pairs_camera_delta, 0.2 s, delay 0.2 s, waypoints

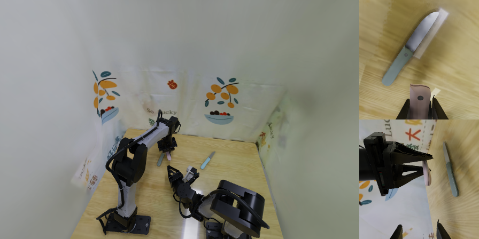R -51 262 741, -50 -52 70, 8 77 63, 36. L -71 192 845, -2 68 74, 95 -22 22, 23. Camera 838, 2 -67 -74

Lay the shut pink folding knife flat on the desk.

R: position x=-2 y=+0 z=-2 rotation rx=-0.8 ry=-0.7 rz=-0.2 | L: position x=+59 y=-13 z=+46 rotation rx=+4.4 ry=+9.1 rz=+11.4 grip=-11
